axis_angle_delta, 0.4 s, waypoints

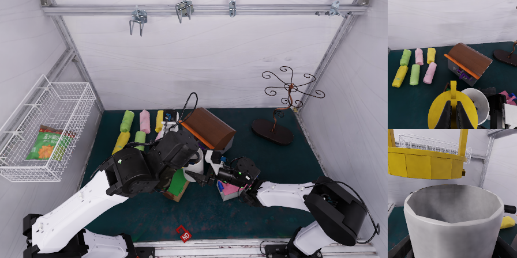R 257 60 236, 34 94 8, 93 -34 10, 79. L 236 112 393, 87 -11 -49, -12 -99 0, 7. Camera -133 63 875, 65 -1 -76, -2 -100 0

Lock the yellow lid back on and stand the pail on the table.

right position: -1.4 2.1 -1.9; rotation: 0.31 0.83 0.46 6.2; gripper: 6.4
left position: -0.3 0.3 -0.8; rotation: -0.53 0.60 0.60 7.5; gripper: 0.0
